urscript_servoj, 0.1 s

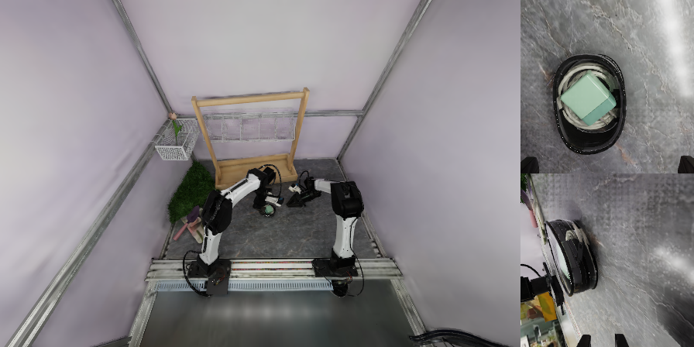R joints 7 124 76 -52 -60 -11, 331 -119 43, -18 84 -51, 8 -50 -86, 15. L joints -38 117 101 -70 10 72, 302 32 104, -9 -16 -98, -94 34 3, 88. Camera -103 50 884, 63 1 -78, -1 -100 -1
servoj([0.1282, 2.1729, 1.3308, -0.9125, -1.0386, -0.1844]) # right
rq_move(213) # right
servoj([-0.6674, 2.0494, 1.7590, -1.2199, 0.1750, 1.2606]) # left
rq_move(8) # left

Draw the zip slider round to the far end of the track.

servoj([0.1176, 2.1338, 1.3191, -0.9183, -1.0456, -0.1779]) # right
servoj([-0.6653, 1.9922, 1.7811, -1.2576, 0.1893, 1.2614]) # left
